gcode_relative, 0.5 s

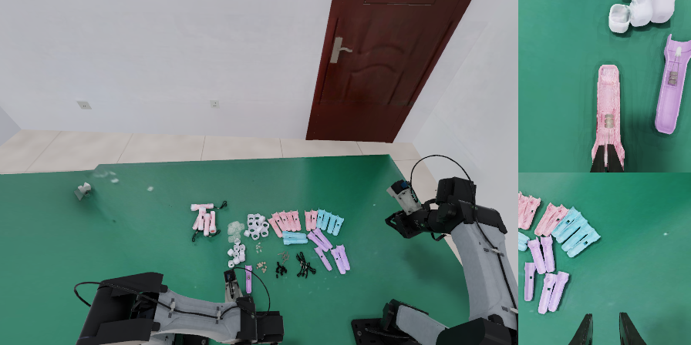R 254 -351 198, 53 19 -83, 35 -94 0, 23. L 93 136 22, 54 14 -83, 23 -97 -2, 4. Camera -93 70 807, 68 -3 -73, -5 -100 0

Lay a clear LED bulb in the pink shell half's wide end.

T1 G91 G1 X0.0 Y0.0 Z0.0 A0.0 B0.0 C0.0 S24.1
T2 G91 G1 X0.0 Y0.0 Z0.5 A0.0 B0.0 C-0.5 S19.1
